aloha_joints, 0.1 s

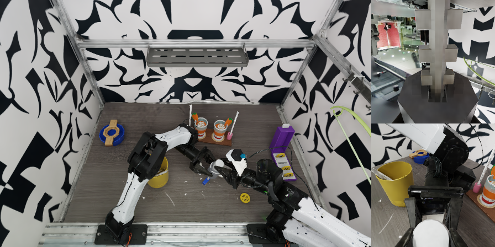R joints 41 39 27 -5 -13 -2, 196 -83 218, 56 78 -28, 81 -59 -2, 35. L joints -39 130 98 -83 85 -63, 207 -68 156, -64 -77 -8, 77 -64 0, 48. Camera -151 59 883, 64 -1 -77, -1 -100 1
[-0.680, 2.277, 1.713, -1.450, 1.489, -1.091, 0.53, 0.710, 0.677, 0.463, -0.086, -0.229, -0.036, 0.38]

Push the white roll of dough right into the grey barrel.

[-0.671, 2.285, 1.721, -1.468, 1.499, -1.070, 0.06, 0.714, 0.667, 0.451, -0.086, -0.224, -0.037, 0.36]
